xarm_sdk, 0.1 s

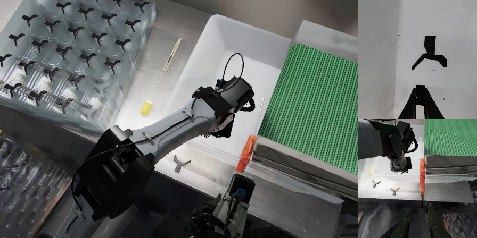R 241 -54 248, 76 0 -65, 1 -100 1, 29. L 468 33 18, 26 4 -96, 14 -99 0, 13. Camera 151 0 781, 36 15 -92, 38 -93 0
right.set_servo_cartesian([240.6, -54.1, 248.4, 178.8, -49.1, 1.2])
right.set_gripper_position(268)
left.set_servo_cartesian([467.8, 32.6, 17.7, -179.8, -15.3, 8.0])
left.set_gripper_position(119)

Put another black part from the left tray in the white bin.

right.set_servo_cartesian([240.6, -54.0, 248.4, 179.0, -49.1, 1.2])
right.set_gripper_position(278)
left.set_servo_cartesian([467.7, 32.5, 17.6, -180.0, -15.3, 8.1])
left.set_gripper_position(87)
